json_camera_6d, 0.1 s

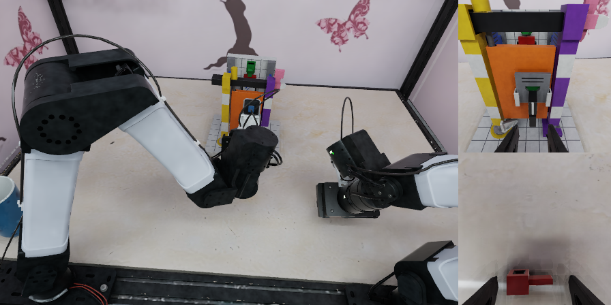R 234 115 646, -2 29 96, 100 1 1, 68. L 45 -49 665, 12 -57 81, 99 11 -7, 30. Camera 543, 3 -72 -69
{"right": {"position": [0.234, 0.115, 0.646], "rotation": [0.011, -0.958, 0.286, 1.000, 0.015, 0.012], "gripper": 0.068}, "left": {"position": [0.045, -0.049, 0.665], "rotation": [0.049, -0.815, -0.578, 0.991, 0.111, -0.072], "gripper": 0.030}}

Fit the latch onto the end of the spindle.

{"right": {"position": [0.233, 0.114, 0.647], "rotation": [0.011, -0.958, 0.285, 1.000, 0.016, 0.015], "gripper": 0.069}, "left": {"position": [0.045, -0.049, 0.665], "rotation": [0.048, -0.815, -0.578, 0.991, 0.110, -0.073], "gripper": 0.030}}
